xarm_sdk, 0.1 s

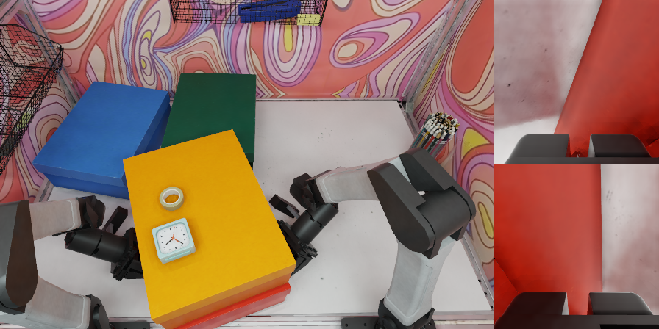R 114 -88 51, -51 65 -56, 8 -62 -78, 0. L 121 196 55, -6 -74 -67, 51 -60 61, 0. Camera -110 3 768, 60 -1 -80, -2 -100 1
right.set_servo_cartesian([113.6, -87.6, 50.5, -125.7, 15.3, 27.7])
right.set_gripper_position(0)
left.set_servo_cartesian([120.6, 196.0, 54.7, 137.5, 24.8, 19.6])
left.set_gripper_position(0)

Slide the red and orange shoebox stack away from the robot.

right.set_servo_cartesian([116.7, -103.9, 58.3, -124.7, 11.8, 26.1])
left.set_servo_cartesian([123.4, 169.6, 64.2, 134.2, 25.1, 17.3])
